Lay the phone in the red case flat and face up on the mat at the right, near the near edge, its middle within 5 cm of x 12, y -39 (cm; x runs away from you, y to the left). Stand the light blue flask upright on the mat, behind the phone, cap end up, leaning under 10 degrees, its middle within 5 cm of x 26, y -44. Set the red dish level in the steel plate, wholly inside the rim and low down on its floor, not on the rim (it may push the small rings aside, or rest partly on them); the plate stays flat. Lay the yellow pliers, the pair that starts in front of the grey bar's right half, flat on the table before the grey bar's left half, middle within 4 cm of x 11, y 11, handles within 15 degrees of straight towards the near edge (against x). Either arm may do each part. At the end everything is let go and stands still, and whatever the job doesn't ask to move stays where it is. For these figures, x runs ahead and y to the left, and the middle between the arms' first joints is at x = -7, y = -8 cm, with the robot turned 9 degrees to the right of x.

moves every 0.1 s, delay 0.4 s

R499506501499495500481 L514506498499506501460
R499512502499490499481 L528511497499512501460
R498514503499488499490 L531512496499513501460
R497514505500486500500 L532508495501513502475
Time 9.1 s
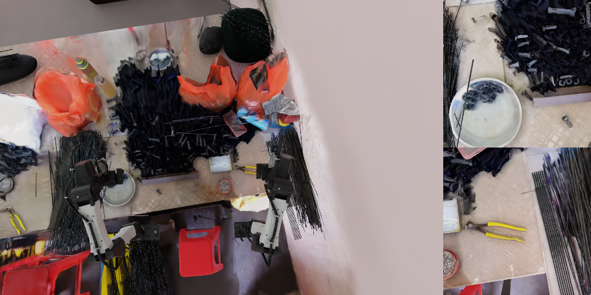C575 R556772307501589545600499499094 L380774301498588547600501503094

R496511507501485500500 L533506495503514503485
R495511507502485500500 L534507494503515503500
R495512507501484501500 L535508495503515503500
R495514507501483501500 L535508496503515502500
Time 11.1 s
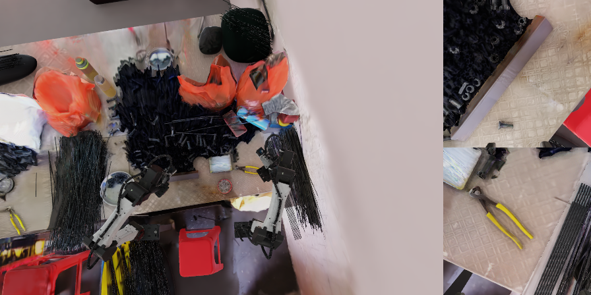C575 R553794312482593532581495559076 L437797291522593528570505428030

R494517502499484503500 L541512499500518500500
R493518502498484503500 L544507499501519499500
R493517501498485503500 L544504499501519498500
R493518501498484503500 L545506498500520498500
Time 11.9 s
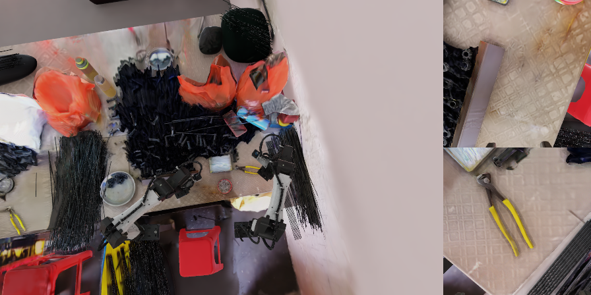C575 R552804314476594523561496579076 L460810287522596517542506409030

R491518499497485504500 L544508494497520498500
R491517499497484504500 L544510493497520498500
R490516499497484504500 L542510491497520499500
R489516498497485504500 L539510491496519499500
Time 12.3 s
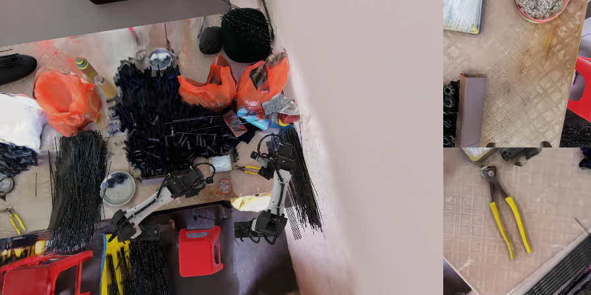C575 R552808315475595519551496586076 L470814286523597512527506404030

R489512498497488504500 L528507491496515499500
R490509498498489503500 L520506490496513500500
R490509497497491503500 L517504490496512501500
R491509497497491503500 L518504491496512501500
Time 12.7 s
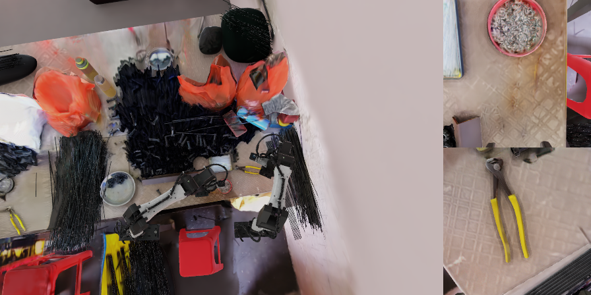C575 R552814316473595513537497593076 L485818285525597507508505400030

R491508497496492503500 L514506489495511502500
R492507496496493503500 L509507488494509503500
R492506496496494503500 L507506488494508502500
R493505496497495503500 L507505488494508502500
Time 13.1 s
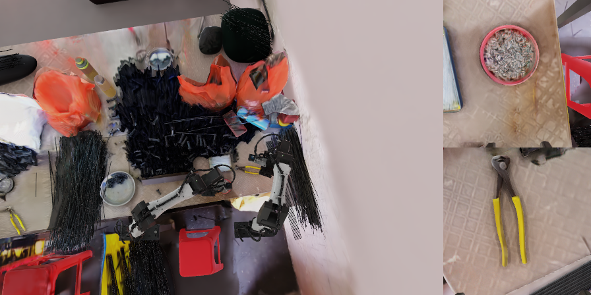C575 R551816317472595511529497596076 L493820285526596505497506400030

R493504496497495503500 L506505488494508502500
R493505496497495503500 L507505489494508502500
R493505496496496503500 L504505489494507502500
R493504496496496503500 L502504489495505502500
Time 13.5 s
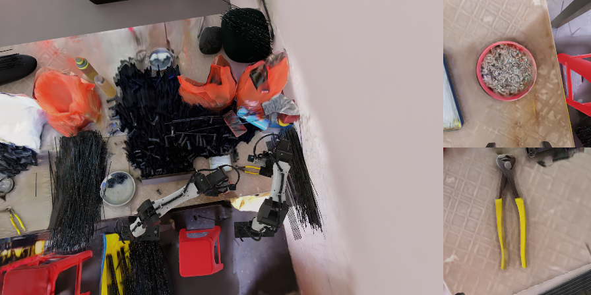C575 R550818317472596509524498597076 L497822285526597503491505401030

R493503496496497503500 L499502489495504502500
R493502496497498503500 L499502489495504502500
R493501496497498503500 L499502490495504502500
R493501496497498503500 L498502490495503502500
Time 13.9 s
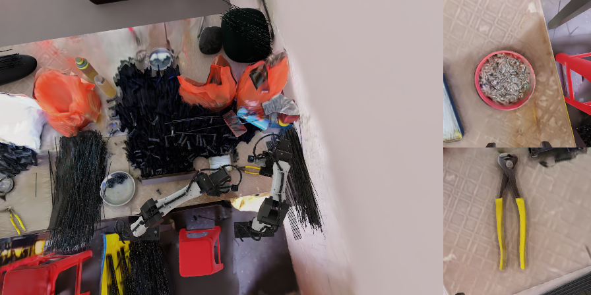C575 R550819317472596508521498598076 L499823285526597501487505401030

R494501496497499503500 L499502491496503502500
R495500496497499503500 L498501493497502501500
R496498496498500502500 L499501496
R496497496
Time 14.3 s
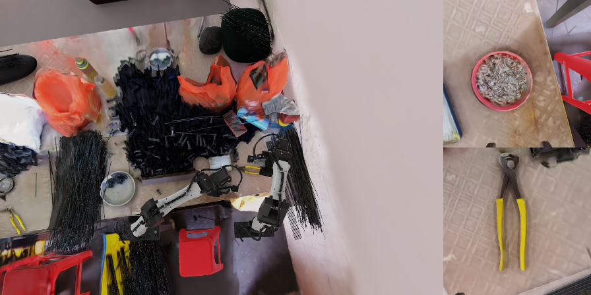C575 R550819317471596507520498598076 L499823284525597500486504401030

R497497496
R498498497
R499498498
R500498499
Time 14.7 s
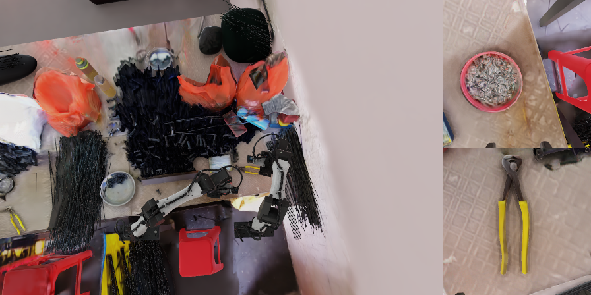C575 R549820317470595506519500598076 L499823281524597496483500401030

hold
hold
hold
hold
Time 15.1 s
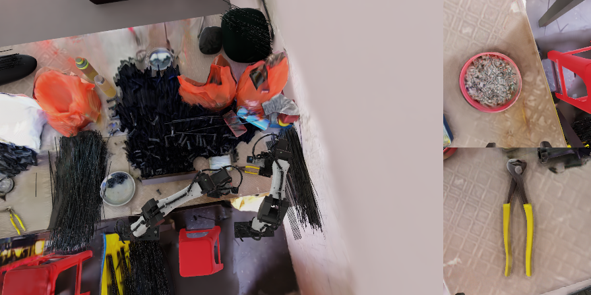C575 R549820316469595504518501598076 L499823281524597496483500401030

hold
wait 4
L501498501
L501498501
R496513501 L502511500
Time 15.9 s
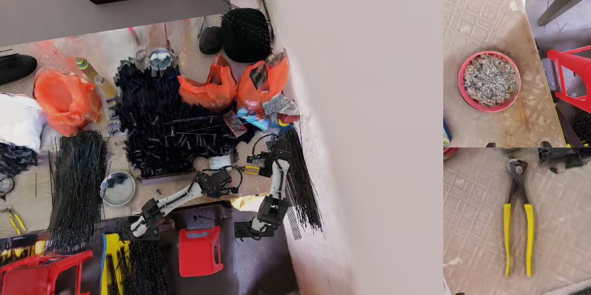C575 R549820316469595504518502598076 L498824281524597496483500401030

R492527501 L504524499
R490535501 L504529498
R488542505 L511530500
R489543510503502499500 L516530502502499497500
R490544511503502499500 L517532502502499497500
R493537511502502500500 L514530502
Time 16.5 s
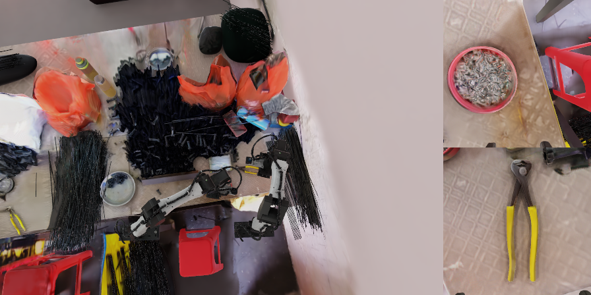C575 R548822316469595503518503598076 L497827280522597495483498401030

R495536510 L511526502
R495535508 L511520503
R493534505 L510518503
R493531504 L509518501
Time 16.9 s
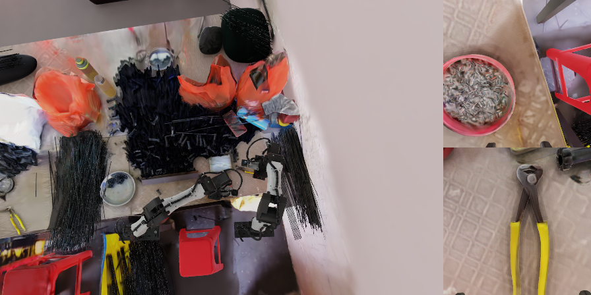C575 R543833315469595503517502598076 L499837279522597495482499402030

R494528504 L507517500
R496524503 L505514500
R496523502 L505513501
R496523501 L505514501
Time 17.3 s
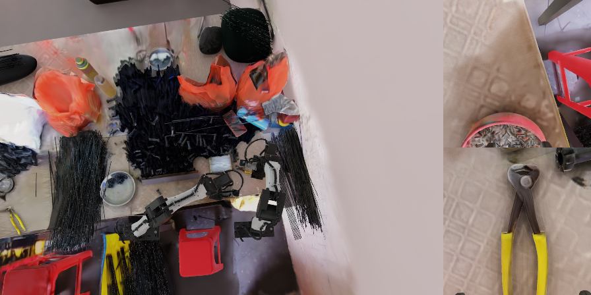C575 R541839316469595504518501598076 L501841280524597495482499402030

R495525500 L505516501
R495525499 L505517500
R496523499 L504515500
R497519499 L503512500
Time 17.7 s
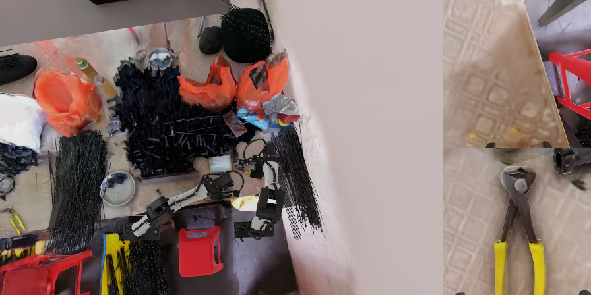C575 R541842317470595506518500598076 L502843280524597495482500402030

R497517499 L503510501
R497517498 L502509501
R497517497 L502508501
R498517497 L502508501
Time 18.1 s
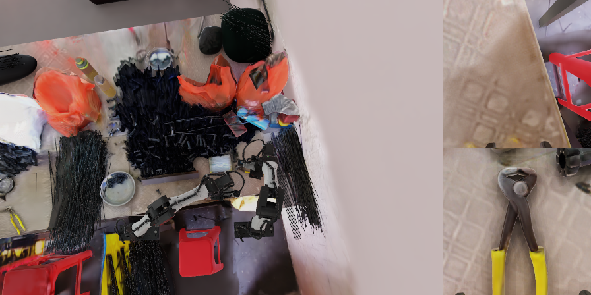C575 R540844318470595506518500598076 L502846279524597495482500402030

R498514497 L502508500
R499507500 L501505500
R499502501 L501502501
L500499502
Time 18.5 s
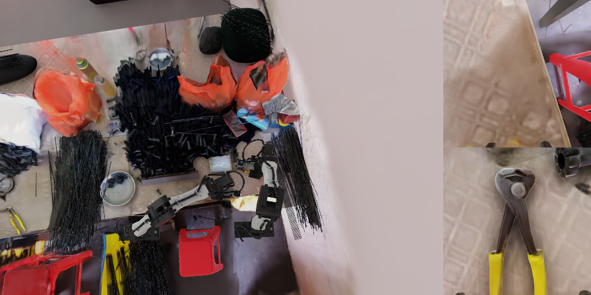C575 R539846318469595505518501598076 L503846280524597495483500402030

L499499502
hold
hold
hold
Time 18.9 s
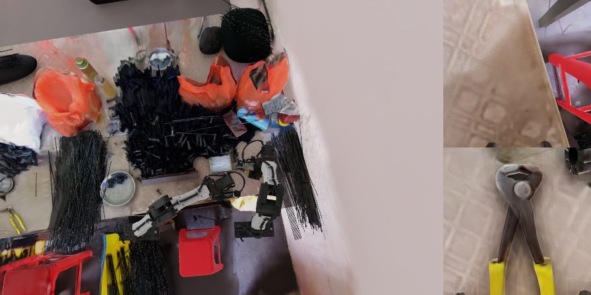C575 R539848317469595504519502598076 L503848279524597495484499401030

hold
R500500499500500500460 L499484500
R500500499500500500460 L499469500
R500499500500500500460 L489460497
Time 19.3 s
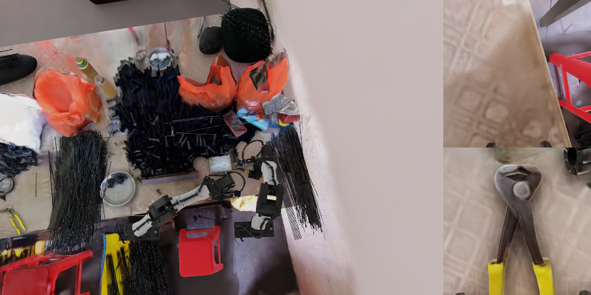C575 R539849317469595505519501598076 L503848279524597496484500401030

R500499500500500500460 L480452494
R500499500500500500460 L474451492
R500499500500500500460 L466453489
L462460489
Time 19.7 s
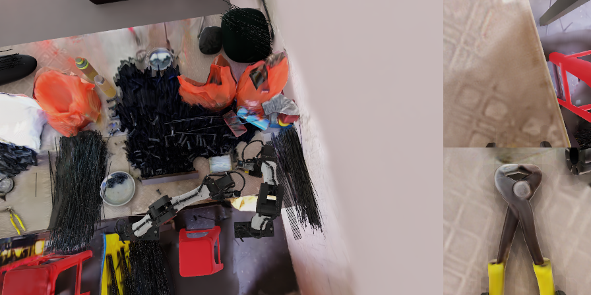C575 R539849317469595504519502598044 L503847279523597496484499401030

L459469489
L470475494
L476476496
L479478496501502498500
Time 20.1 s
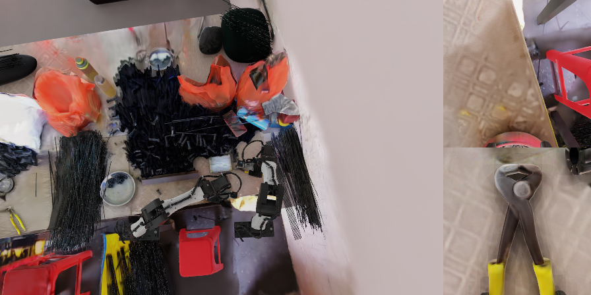C575 R539849317469595504519502598044 L498839277524597496484500401030

L479478495501502498500
L482477496501502497500
L485478497501502497500
L486479497501502498500
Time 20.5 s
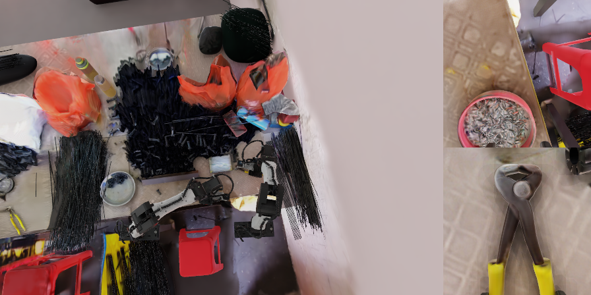C575 R539849317469595504519502598044 L487834274522597496485499401030

L487481497501502498500
L486481496500502498500
L485481496
L487481497500502498500
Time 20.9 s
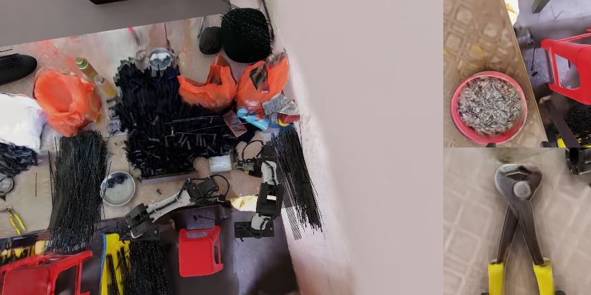C575 R539849317469595504519502598044 L483832273522597496485499401030

L489483497
L491484497
L492485497
L493485498
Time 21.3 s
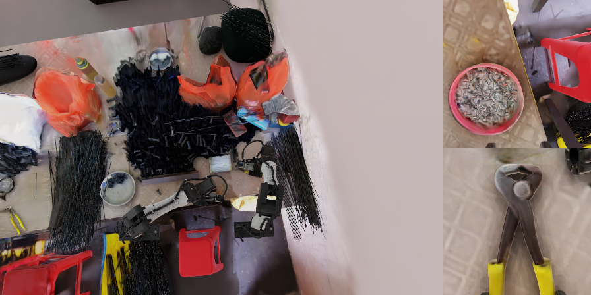C575 R539849317469595504519502598044 L481831272522597496485500401030

L493485498
L493485498
L495487497
L497492497
L499497497
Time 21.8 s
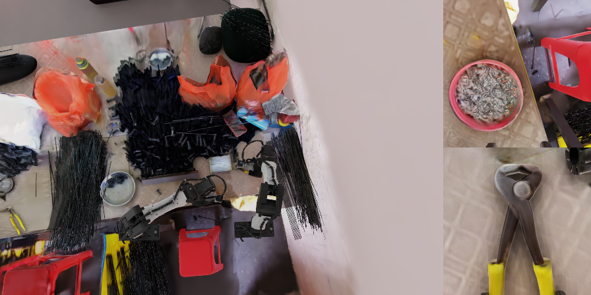C575 R539849317469595504519502598044 L480831272522597496485500401030

L500501497
hold
hold
hold
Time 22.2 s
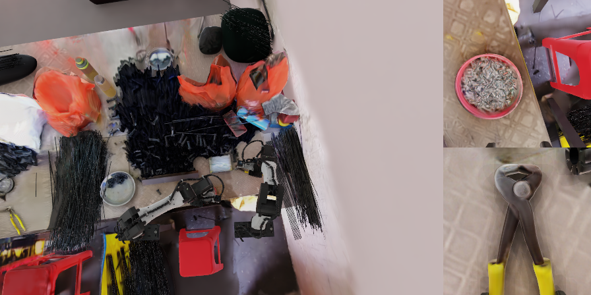C575 R539849317469595504519502598044 L478827272524597497484501401030

hold
hold
L503516500
L505529499
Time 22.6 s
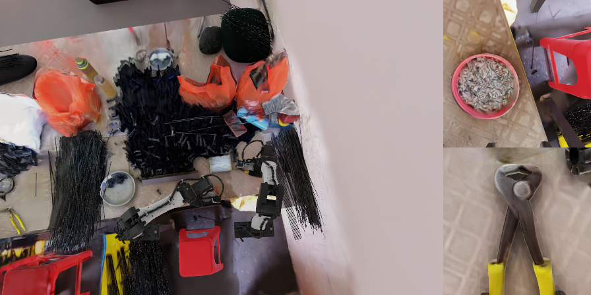C575 R539849317469595504519502598044 L478827271524597496483500401030

L507538499
L512529502
L516528504502500498500
L516527504502499498500
L515529502
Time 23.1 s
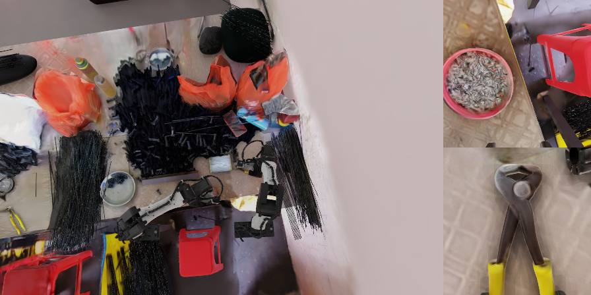C575 R539849317469595504519502598044 L476831270522597494483498401030

L513528500
L513524501
L512520502
L511519502
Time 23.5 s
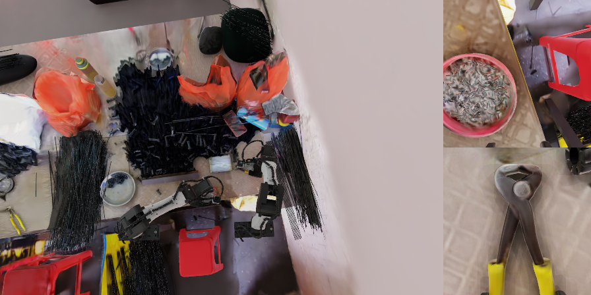C575 R539849317469595504519502598044 L478837271523597495483499401030

L509519501
L508521499
L508521499
L508519499
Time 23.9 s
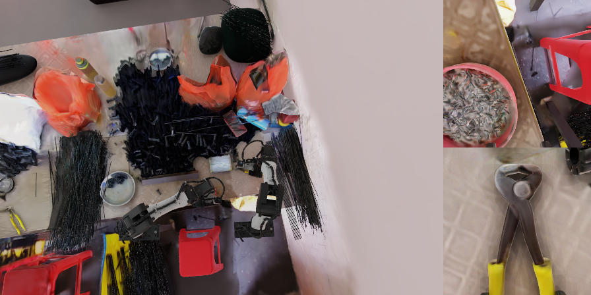C575 R539849317469595504519502598044 L479841271523597495483499402030

L507516500
L506514501
L506513500
L505513500
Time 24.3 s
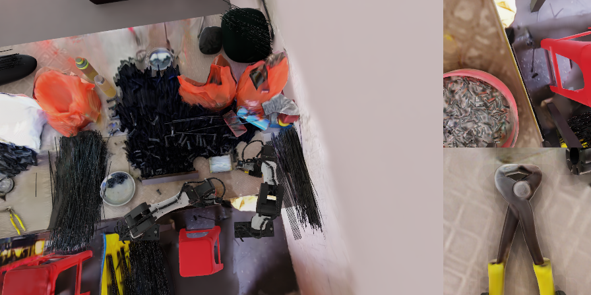C575 R539849317469595504519502598044 L480844271524597495483499402030

L505513500
L504511500
L503506501
L501501502
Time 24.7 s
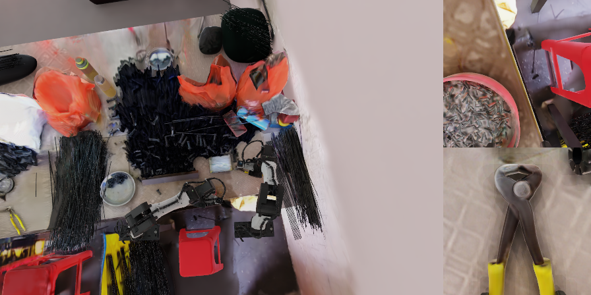C575 R539849317469595504519502598044 L481845271524597495483500402030

L500500502
L499500502
hold
hold
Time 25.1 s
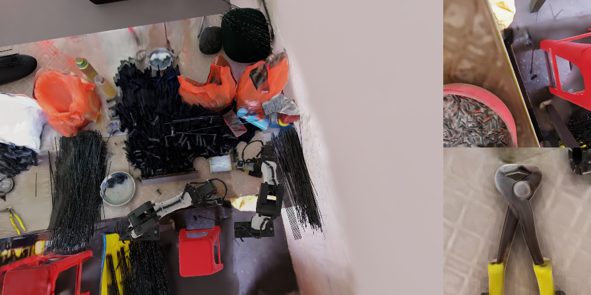C575 R539849317469595504519502598044 L482848270524597495483499401030

hold
hold
hold
L499500500500501500470
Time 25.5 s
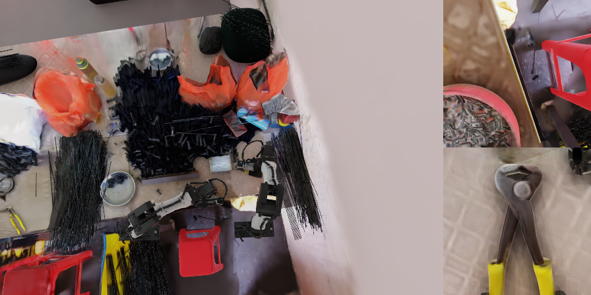C575 R539849317469595504519502598044 L482848271524597496484500401030

L500500500500501500470
L500500500500501500490
hold
hold
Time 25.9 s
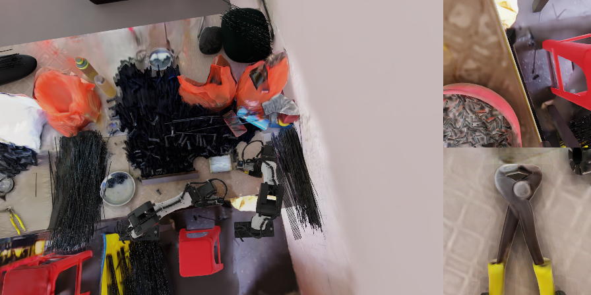C575 R539849317469595504519502598044 L482848271524597496484500401030

hold
hold
hold
R498493500 L499491499
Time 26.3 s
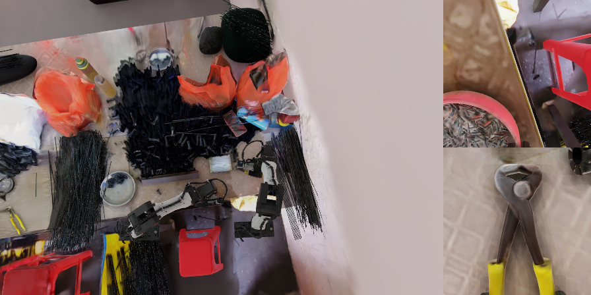C575 R539849317469595504519502598044 L482848271524597496484500401004

R495486499 L498483498
R489469495 L498464498
R484454491 L497444498
R487461490 L500446499
R493477489 L502455500502500496496
R499495488495502500490 L499472499501500497496
R500503488494502500490 L498482498
R501502491496502500490 L500483499
